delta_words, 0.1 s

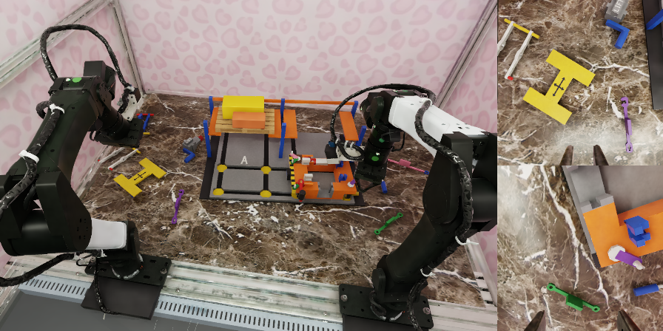R 303 614 508, 0 100 -1, 36 1 93, 53. L -292 538 567, 7 91 42, 99 0 -16, 16. Camera 746, 0 74 67, 100 0 0

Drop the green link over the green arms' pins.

R right 36 down 23 near 10 cw 13 open 1 L right 0 tipaway 0
